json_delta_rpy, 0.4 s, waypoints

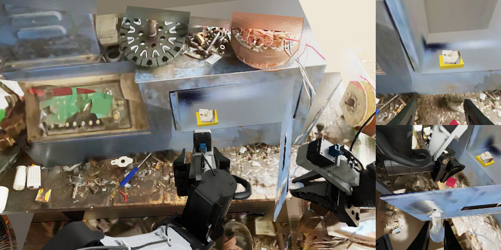R 174 -212 185, 49 66 -57, 80 -59 0, 18. L 335 -84 110, 93 -23 -29, -25 -97 -6, 63. Camera 3 -2 712, 56 -11 -82, -29 -95 -8

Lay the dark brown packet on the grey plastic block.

{"right": {"position": {"x": 1.5, "y": -2.6, "z": 0.1}, "rotation": {"roll": -0.4, "pitch": 0.0, "yaw": -0.6}, "grip": 0.14}, "left": {"position": {"x": 2.8, "y": 128.8, "z": 3.0}, "rotation": {"roll": -2.7, "pitch": -0.2, "yaw": -0.9}, "grip": 0.68}}
